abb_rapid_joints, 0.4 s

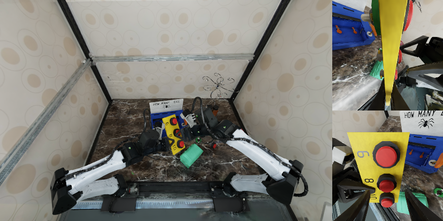R joints 41 71 71 -45 -17 16, 227 -39 270, 30 66 -69, 61 -69 -40, 71. L joints -56 60 46 -17 2 -51, 192 14 242, 47 -73 -50, -31 -67 68, 8. Camera -135 40 883, 65 1 -76, 0 -100 -1
T_ROB_R: MoveAbsJ [41.3,71.2,70.6,-45.0,-17.0,15.8], vmax, fine, tool0;
T_ROB_R: g_MoveTo 70.9;
T_ROB_L: MoveAbsJ [-55.8,59.6,46.4,-17.0,1.6,-51.3], vmax, fine, tool0;
T_ROB_L: g_MoveTo 7.8;

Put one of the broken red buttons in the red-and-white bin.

T_ROB_R: MoveAbsJ [42.2,73.0,68.8,-40.0,-17.1,17.8], vmax, fine, tool0;
T_ROB_R: g_MoveTo 71.8;
T_ROB_L: g_MoveTo 0.0;
